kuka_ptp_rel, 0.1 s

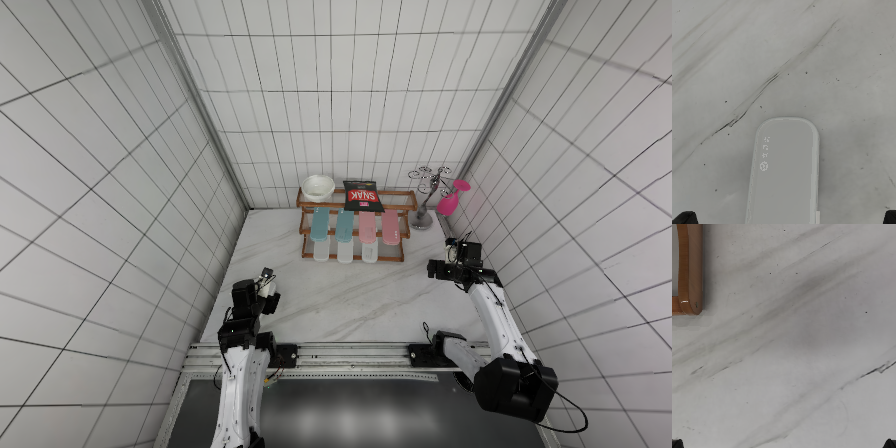R joints -11 58 48 -45 -3 -4, 265 -347 163, 56 -7 -82, -12 -99 0, 91. L joints 8 22 29 -50 1 26, 186 329 149, 72 10 -68, -18 -93 -32, 84. Camera -127 61 889, 65 0 -76, 0 -100 0

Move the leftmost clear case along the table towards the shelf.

R: GRIP(91.3)
L: PTP_REL {A1 7.70, A2 2.40, A3 0.17, A4 -1.95, A5 6.33, A6 7.17}
L: GRIP(88.6)
